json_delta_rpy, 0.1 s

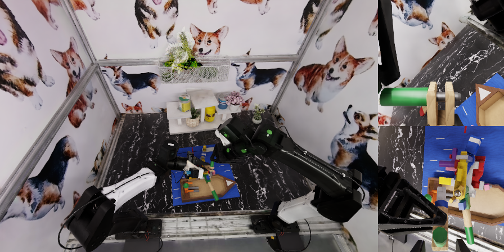R 190 -37 283, 24 44 -86, 17 -90 -41, 26. L 186 -3 224, -4 -97 -22, -70 19 -69, 19. Camera -145 74 863, 66 -1 -75, -3 -100 -2

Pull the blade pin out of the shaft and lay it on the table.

{"right": {"position": {"x": 0.3, "y": 1.0, "z": -1.3}, "rotation": {"roll": 0.1, "pitch": 0.0, "yaw": 0.2}, "grip": 0.30}, "left": {"grip": 0.00}}
